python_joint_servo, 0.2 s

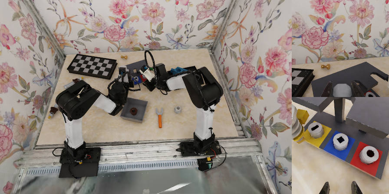R joints 27 111 58 11 -14 -14, 413 -48 57, 53 55 -65, 72 -70 0, 29. L joints -42 114 42 77 -34 4, 413 56 169, 99 -15 7, -15 -99 -2, 27. Camera -183 -39 834, 53 0 -85, -5 -100 -3
right.servo_j([0.467, 1.940, 1.012, 0.201, -0.250, -0.242])
right.gripper.move(0.029)
left.servo_j([-0.726, 1.994, 0.732, 1.341, -0.587, 0.066])
left.gripper.move(0.027)

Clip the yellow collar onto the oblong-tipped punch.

right.gripper.move(0.030)
left.servo_j([-0.711, 2.009, 0.749, 1.341, -0.583, 0.065])
left.gripper.move(0.000)
